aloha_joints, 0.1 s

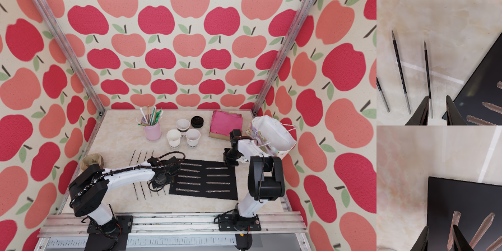R joints -1 96 59 -50 -9 88, 294 -283 32, 5 16 -99, -100 -1 -5, 28. L joints -56 96 59 -49 -6 -77, 186 69 31, 13 0 -99, 36 -93 5, 21. Camera -114 -48 890, 63 -2 -78, -1 -100 1
[-0.970, 1.679, 1.031, -0.847, -0.103, -1.352, 0.23, -0.017, 1.679, 1.038, -0.878, -0.165, 1.538, 0.30]

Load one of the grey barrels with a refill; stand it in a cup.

[-0.971, 1.684, 1.045, -0.913, -0.099, -1.378, 0.23, -0.012, 1.686, 1.058, -0.939, -0.172, 1.564, 0.30]
